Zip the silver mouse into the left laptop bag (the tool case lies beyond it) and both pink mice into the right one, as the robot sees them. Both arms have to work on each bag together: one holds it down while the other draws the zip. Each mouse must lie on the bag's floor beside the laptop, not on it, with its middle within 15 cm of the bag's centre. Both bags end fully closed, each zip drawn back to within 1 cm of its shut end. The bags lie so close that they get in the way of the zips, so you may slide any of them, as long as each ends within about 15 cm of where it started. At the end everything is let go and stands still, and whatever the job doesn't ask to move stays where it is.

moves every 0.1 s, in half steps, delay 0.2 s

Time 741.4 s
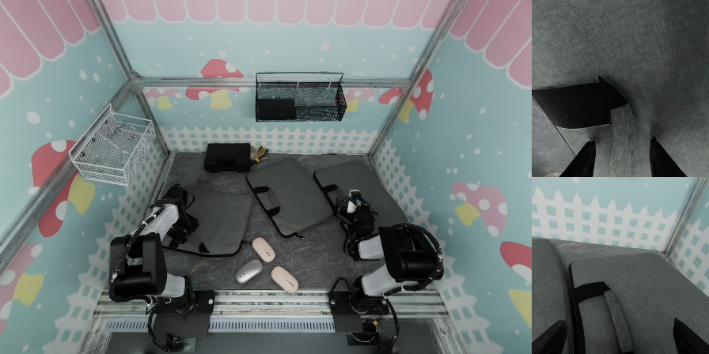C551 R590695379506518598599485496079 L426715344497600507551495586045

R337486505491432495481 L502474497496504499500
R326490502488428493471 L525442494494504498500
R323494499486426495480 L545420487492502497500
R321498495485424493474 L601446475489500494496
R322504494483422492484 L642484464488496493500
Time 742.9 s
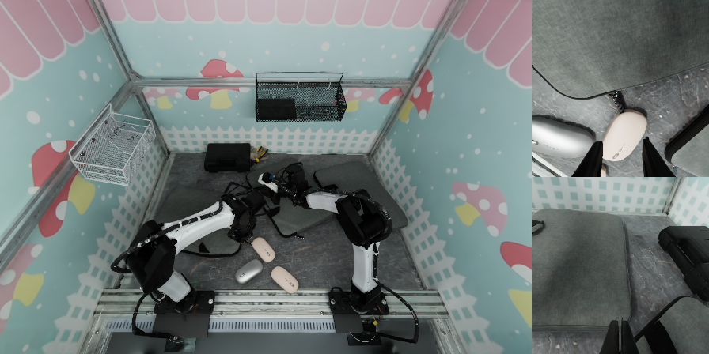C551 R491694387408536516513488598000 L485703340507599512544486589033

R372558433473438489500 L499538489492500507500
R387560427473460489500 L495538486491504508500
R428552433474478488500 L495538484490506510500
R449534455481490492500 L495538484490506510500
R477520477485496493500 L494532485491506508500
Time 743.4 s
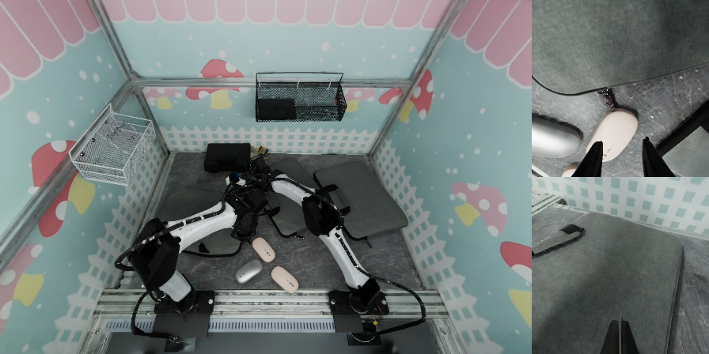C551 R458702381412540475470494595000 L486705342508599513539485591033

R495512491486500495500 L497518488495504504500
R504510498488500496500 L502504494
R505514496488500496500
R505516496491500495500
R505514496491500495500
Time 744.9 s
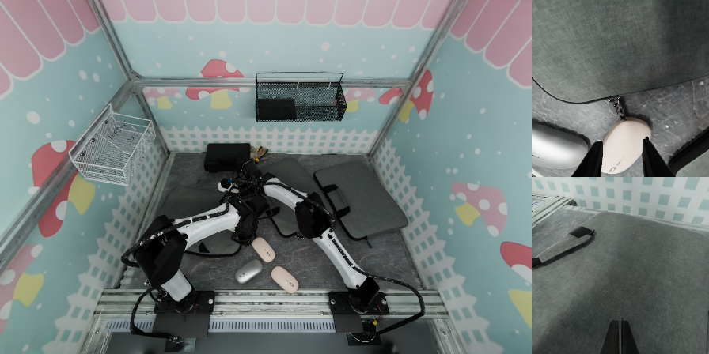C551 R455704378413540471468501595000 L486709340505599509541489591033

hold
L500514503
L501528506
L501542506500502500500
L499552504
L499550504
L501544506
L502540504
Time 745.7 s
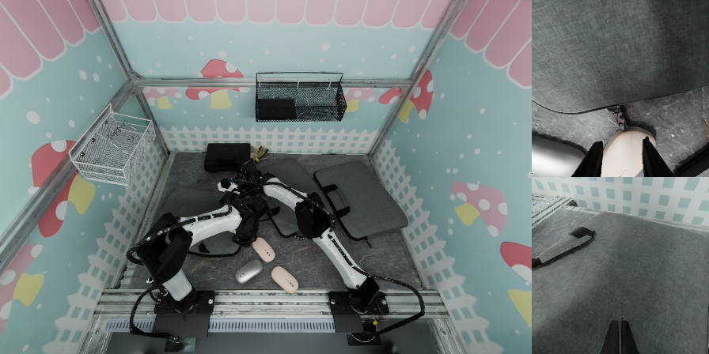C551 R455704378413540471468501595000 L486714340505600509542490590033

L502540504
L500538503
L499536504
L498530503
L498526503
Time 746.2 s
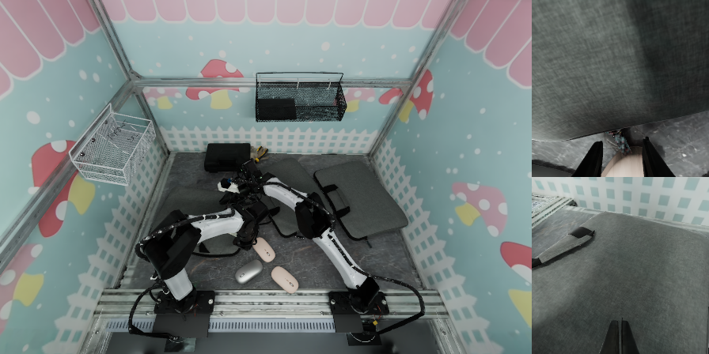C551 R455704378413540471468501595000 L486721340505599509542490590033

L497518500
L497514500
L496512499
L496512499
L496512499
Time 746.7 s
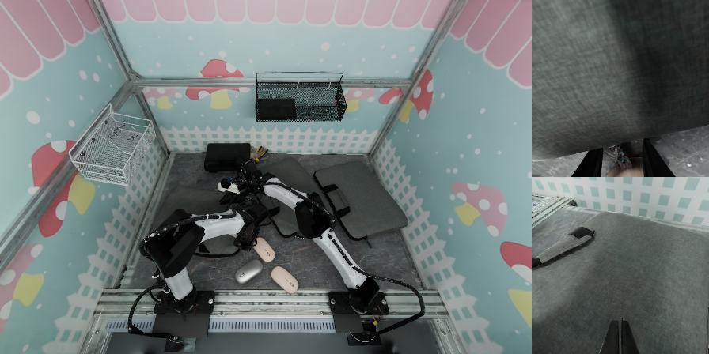C551 R455704378413540471468501595000 L487724341506599509543489590033

L496512499
L494512498
L494512498
L494512498
L494512498
L494506498
L494500498
L494494498
L496490499
L496490499
L496490499
L496492499500500503474
L496494499500500503474
L496494499499500502489
L498494503
R492514491 L498494503
R484528482 L498494503
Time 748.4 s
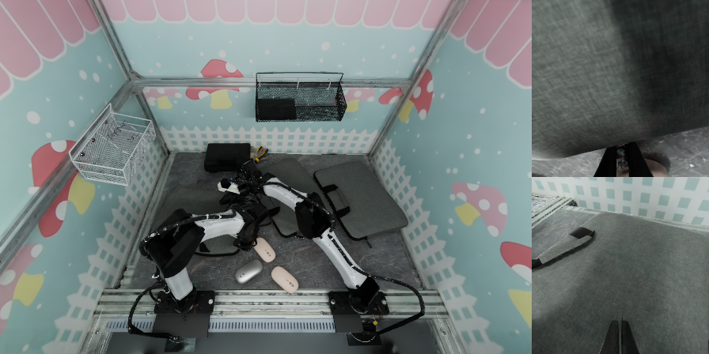C551 R455704378413540471468501595000 L486724340505599509543490590010

R474548472 L497494500507500498500
R466564466 L498492499512500497500
R467562471 L496494495523498490500
R474560485 L495492496534498486500
R491568498504504498500 L498492503534496486500
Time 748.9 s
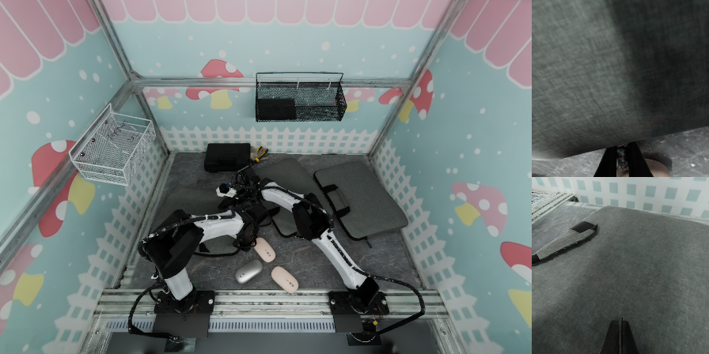C551 R451712373414540469467503594000 L486724339507599510544488589010

R502576504505504496500 L503492512533492487500
R512594501506506489500 L509492525527492491504
R519620495504506482500 L508492526522492492490
R525636491501508476500 L508492526518492494490
R530650491499508472500 L508492526518492494504
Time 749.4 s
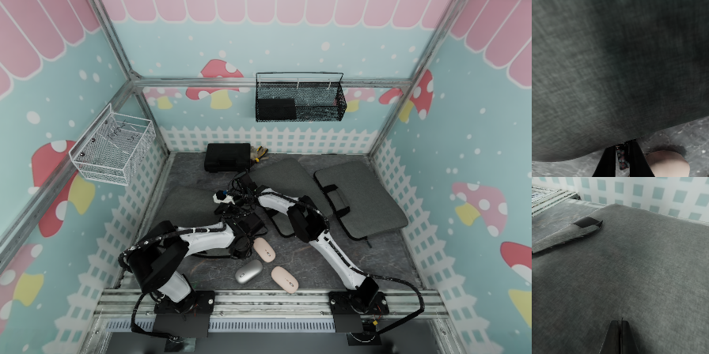C551 R448715372412536468465497593000 L484724335511597519544477587011

R531646493498510470500 L508492526518492494500
R532644495496510469500 L508492526518492494490
R533640493495510468500 L508492526515494494490
R533640493493510467500 L509492525514496495490
R533638493492512468500 L508492522512496497490
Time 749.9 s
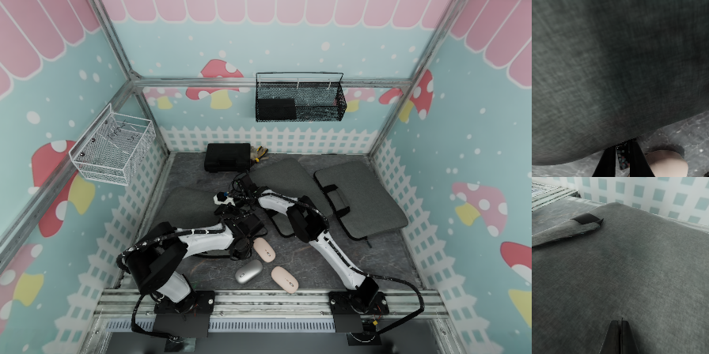C551 R448716372412536469464493593000 L484724335512597521543476587012

R533638493492512468500 L510492523512496497490
R533638493492512468500 L510492523512496497490
R533638493490512467500 L507492523512496497490
R533638493490512467500 L508492522511498496490
R533638493490512467500 L508492522511498496490
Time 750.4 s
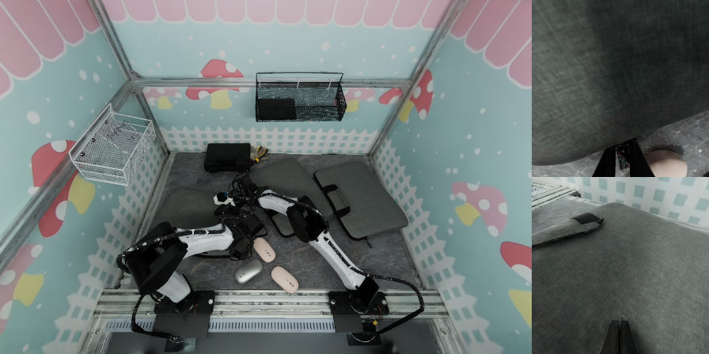C551 R448716372412536469464493593000 L484724336512597522542475587012

R533638493490512467500 L508492519510500497490
R532638492490512467500 L508494519510500497490
R532638492490512467500 L504494508510502497514
R532638492490512467500 L498494499510504497500
R533638493490512467500 L502494494508504496500
R533638493490512467500 L501500476494504501490
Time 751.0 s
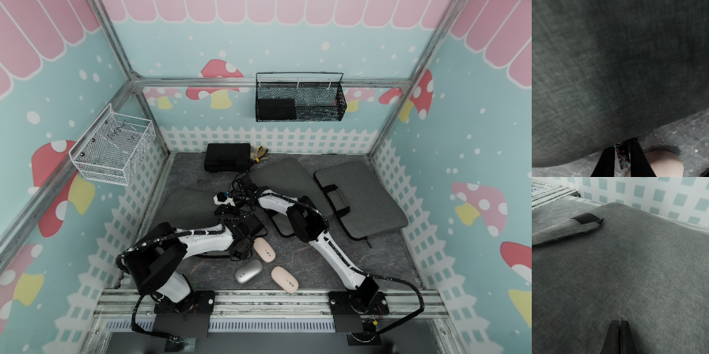C551 R448716372412536469464493593000 L485723337513596527541470586019

R533638493490512467500 L501502473490504503483
R533638493490512467500 L498502473488504503487
R533638493490512467500 L494504475486504505493
R533638493490512467500 L496504479488506503500
R533640490490512467500 L496504479488506503500
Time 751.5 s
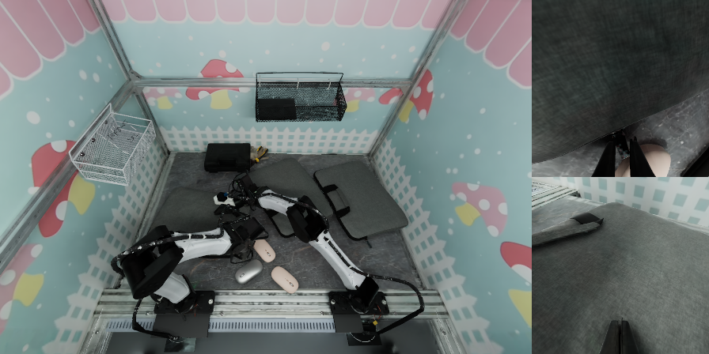C551 R448716372412536469464493593000 L486722338514593533540464585012

R533640490490512467500 L496504479488506503500
R533638493490512467500 L496504479488506503490
R533638493490512467500 L496504482489506504490
R533640493490512467500 L497504485490504503500
R533638493490512467500 L497504488493504502500
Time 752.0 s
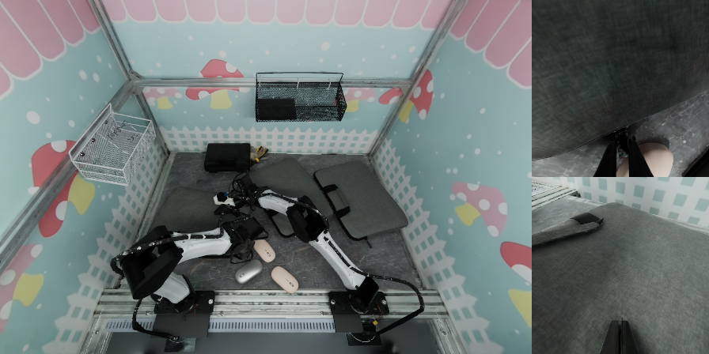C551 R448716372412536469464493593000 L486722337514594531540466585010

R533638493490512467500 L497504490493502502500
R535638491490512467500 L499504492494502501506
R533638490490512467500 L501504493
R532638492490512467500 L501504493
R533638493490512467500 L499504494
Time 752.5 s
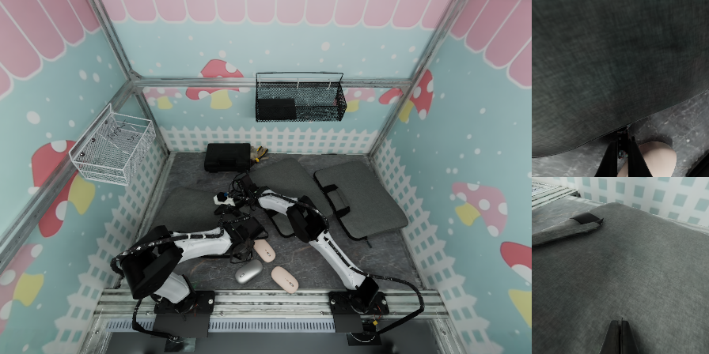C551 R448716372412536469464493593000 L486722336514595529542467585009

R533638493490512467500 L499504494
R533638493490512467500 L499504494
R532638492490512467500 L499504494
R533638493490512467500 L499504494
R533638493490512467500 L499504494
R533638493490512467500 L498504496
R533638490490512467500 L498504496
R533638490490512467500 L498504496
R533640493490512467500 L499502494
R533640493490512467500 L496504495
R533638493490512467500 L492504494
R533638493490512467500 L493504487497502500500
R533638493490512467500 L492504481494504501500
R533638493490512467500 L491504475493504502500
R533638490490512467500 L489506471492506504500
R533638490490512467500 L487506467491506505500
R533638493490512467500 L488506463491506505500
R533638493490512467500 L487506462488508506500
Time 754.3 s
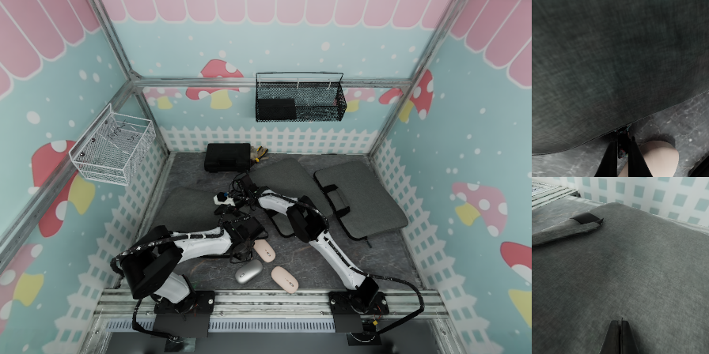C551 R448716372412536469464493593000 L486722335514595528543469585009

R533638493490512467500 L487506462488508506500
R533638493490512467500 L485506461488506506500
R533638493490512467500 L484506459489506507500
R532638492490512467500 L482506461489506507500
R533638490490512467500 L480506464489506507500
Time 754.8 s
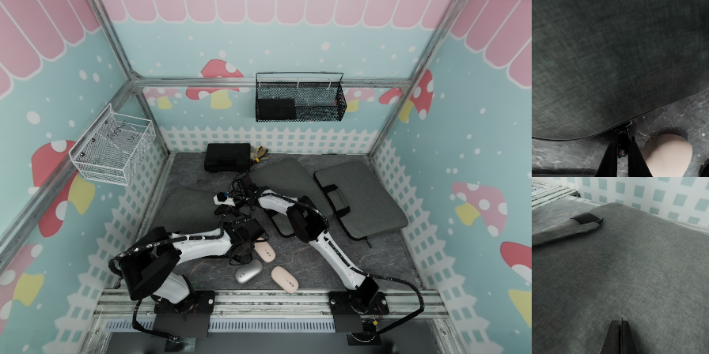C551 R448716372412536469464493593000 L486722332513596524546472585009

R533638493490512467500 L477506464489518507500
R533638493490512467500 L474506462491530508500
R533638493490512467500 L471506459491542508500
R533638490490512467500 L467506461491548511500
R533638493490512467500 L464506462491552511500
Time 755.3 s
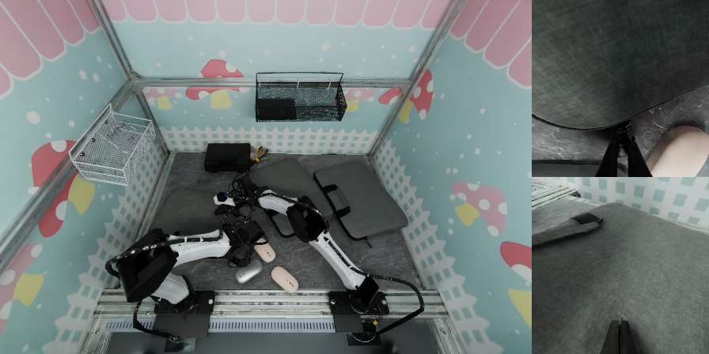C551 R448716372412536469464493593000 L484722327514597519555477580009

R533638493490512467500 L464506465491556511500
R533638493490512467500 L460506466493556509500
R533638493490512467500 L458506470493556512500
R535640491490512467500 L455506470495552514500
R533638490490512467500 L454506472496550515500
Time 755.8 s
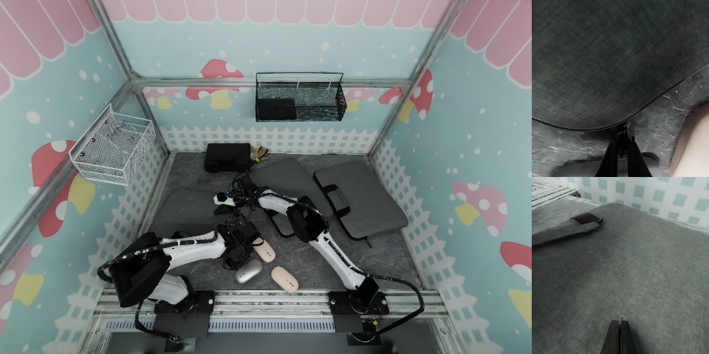C551 R448716372412536469464493593000 L482722324516598511576480562009

R533638490490512467500 L451506475496544515500
R533638493490512467500 L449506478498542516500
R533640493490512467500 L449506481498538516500
R533638493490512467500 L446506481499534517500
R533638493490512467500 L445506483498530519500
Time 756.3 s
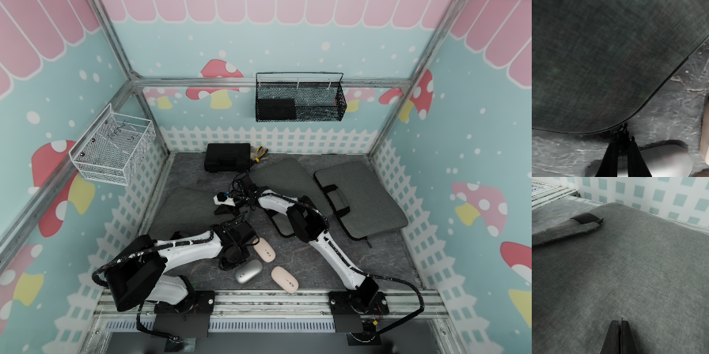C551 R448716372412536469464493593000 L479722320516599504590483540009

R533638493490512467500 L444506484500526520500
R533638490490512467500 L443506489500524520500
R533638490490512467500 L442506490502522520500
R533638493490512467500 L439506493504522521500
R533638493490512467500 L438506495506520522500
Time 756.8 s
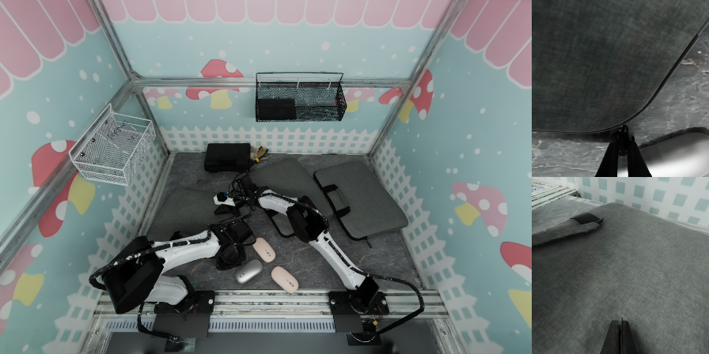C551 R448716372412536469464493593000 L476722318515599499596486523009

R533638493490512467500 L436506498504520524500
R533638490490512467500 L432506500506520525500
R533638493490512467500 L439506503507516523500
R533638493490512467500 L449506506510510520500
R533638493490512467500 L455506508511506519500
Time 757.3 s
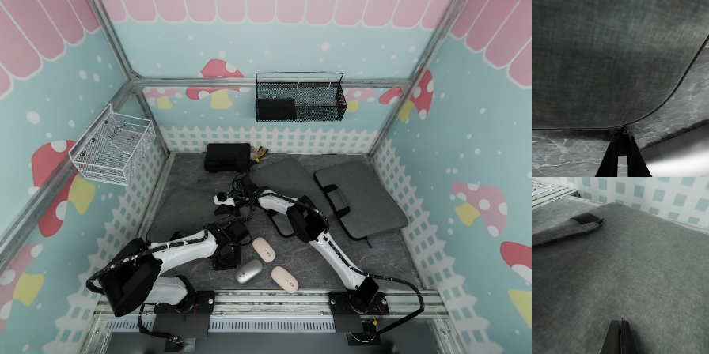C551 R448716372412536469464493593000 L471722316511599495599490511009

R533638490490512467500 L458506508511502519500
R535638491490512467500 L460506509511502519500
R533638493490512467500 L460506509511500519500
R533638493490512467500 L464506510509500517500
R533638490490512467500 L470506512509500515500
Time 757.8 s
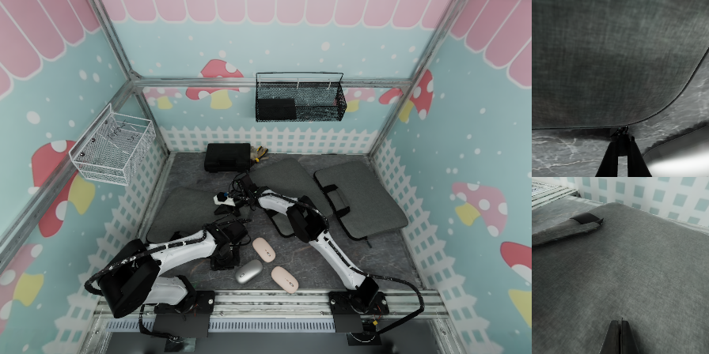C551 R448716372412536469464493593000 L470722316509599495599491508009

R533638490490512467500 L477506513509500512500
R533638493490512467500 L483506512508500509500
R533638493490512467500 L487506513508500509500
R533638493490512467500 L489506514509498507500
R533638493490512467500 L489506514508498506500
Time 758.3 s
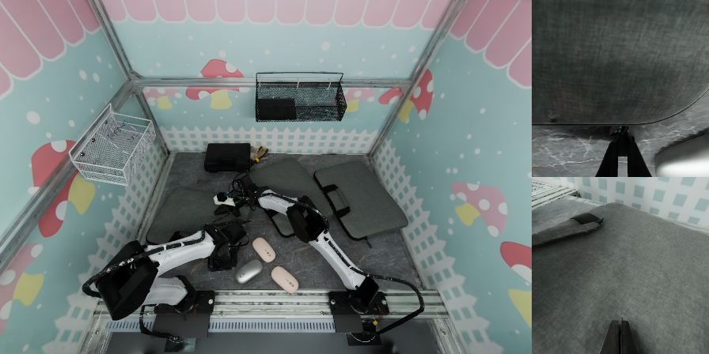C551 R448716372412536469464493593000 L467722315505600496600495508008

R533638493490512467500 L490506513508498506500
R533638493490512467500 L492506514508498506500
R533638490490512467500 L492506514508500506500
R533638490490512467500 L492506514508500506500
R533640493490512467500 L490506513508500506500
R533638493490512467500 L489504514508502506500
R533638493490512467500 L479504514508506509500
R535638491490512467500 L471504515508512509500
R535638491490512467500 L461504515508514509500
R533638493490512467500 L458504515509516507500
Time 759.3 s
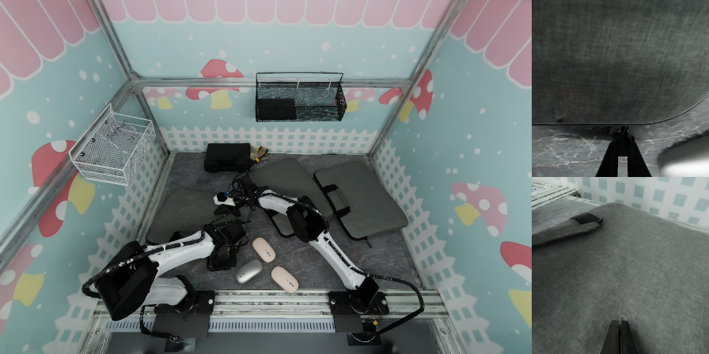C551 R448716372412536469464493593000 L466722315504600495600496506008

R533638490490512467500 L455504518509516507500
R533638490490512467500 L455504518509516507500
R533638490490512467500 L454504517509516507500
R533638493490512467500 L452504519509516507500
R533638493490512467500 L450504519509514507500
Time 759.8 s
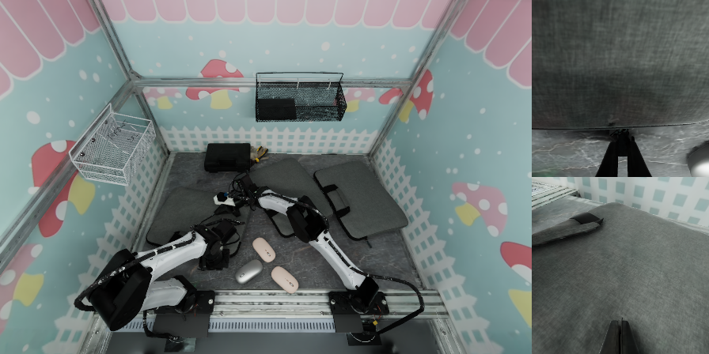C551 R448716372412536469464493593000 L458722316504600495600496499008

R533638493490512467500 L450504519508514506500
R533638493490512467500 L448504521508512506500
R533638493490512467500 L448504521509512507500
R533638493490512467500 L450502522511512506500
R535640491490512467500 L450502522511514506500
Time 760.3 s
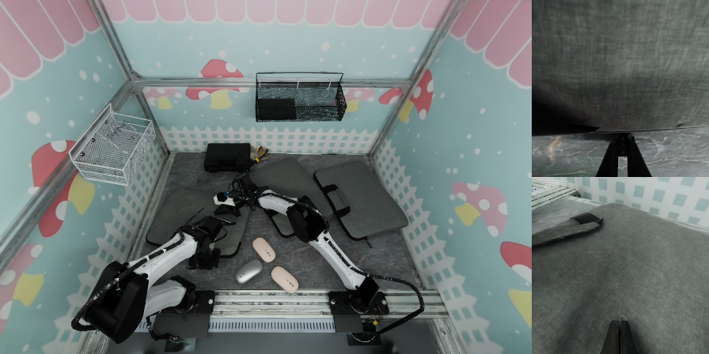C551 R448716372412536469464493593000 L449722316503600495600496495008

R533638490490512467500 L449502523511516506500
R533638490490512467500 L449502523509518507500
R533638493490512467500 L448502525509518507500
R533638493490512467500 L448502525509518507500
R533638493490512467500 L446502527509516507500
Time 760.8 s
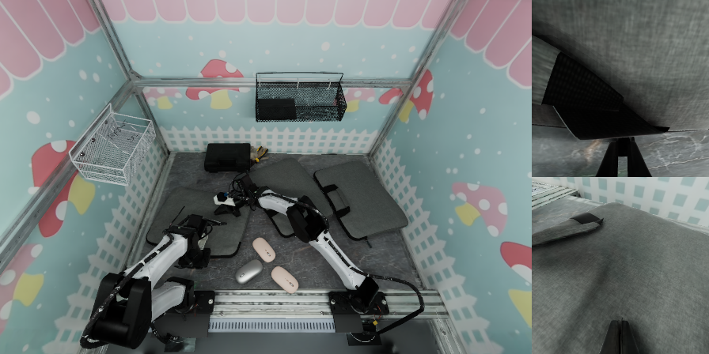C551 R448716372412536469464493593000 L441722317504600495600496492008

R533638490490512467500 L445500525509516507500
R533638493490512467500 L445500525508514509500
R533638493490512467500 L445500525507512508500
R533638493490512467500 L445500525505510509500
R533638490490512467500 L442498526505508509500
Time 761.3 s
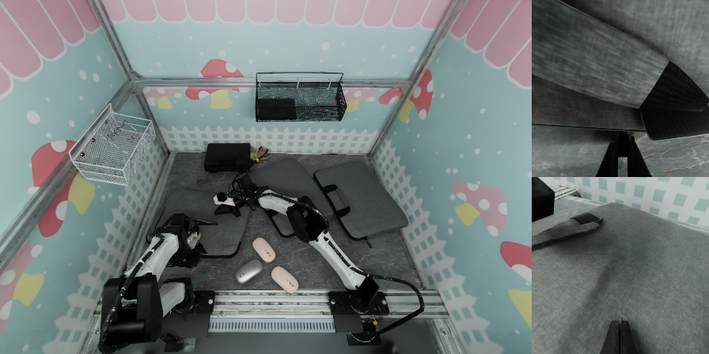C551 R448716372412536469464493593000 L431722319505600497599495486008

R533638493490512467500 L440500525505508509500
R533638493490512467500 L440500525505508509500
R533638493490512467500 L438500525506508512500
R533638490490512467500 L436500524506508512500
R533638490490512467500 L433500524506506512500
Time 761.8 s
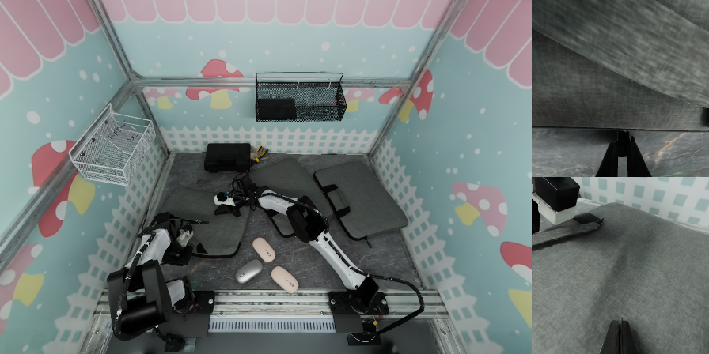C551 R448716372412536469464493593000 L424722320506600497598493484008

R535640491490512467500 L430498524505506514500
R533638493490512467500 L428498525505506514500
R533638493490512467500 L428498525503506515500
R533638493490512467500 L440498522503504515500
R535638491490512467500 L455498518503504515500
